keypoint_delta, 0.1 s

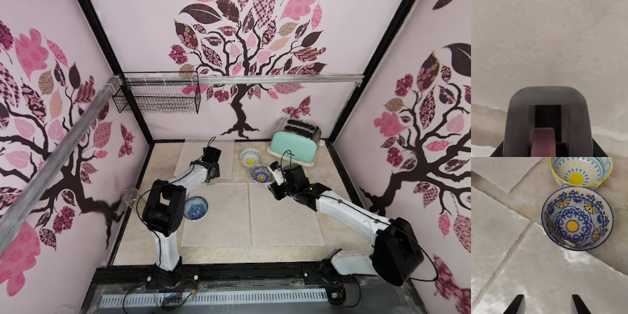R 175 735 456, -37 72 59, 85 1 53, 37. L -131 797 577, -11 82 57, 99 1 17, 54. Camera 880, 0 76 65, 100 -1 0

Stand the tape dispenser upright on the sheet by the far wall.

R500500500504500502496500498 L446488560437496499519498502
